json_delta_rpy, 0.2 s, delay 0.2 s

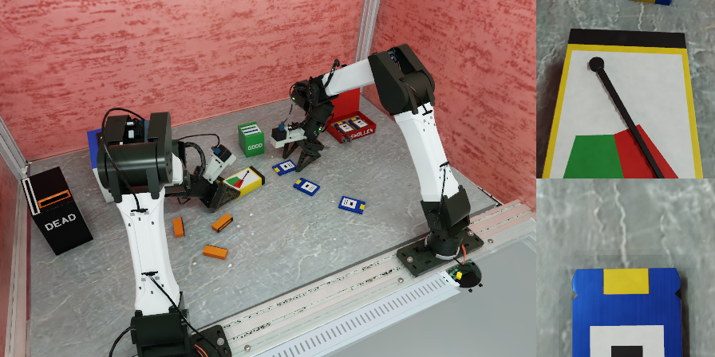R 413 -142 14, -4 50 -87, 100 9 1, 67. L 380 65 21, 21 -81 -55, -97 -25 -1, 60. Camera -322 261 701, 68 -30 -67, -41 -91 -1

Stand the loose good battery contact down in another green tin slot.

{"right": {"position": {"x": 4.1, "y": 0.3, "z": 16.0}, "rotation": {"roll": 0.3, "pitch": -1.3, "yaw": 0.0}}, "left": {"grip": 0.54}}
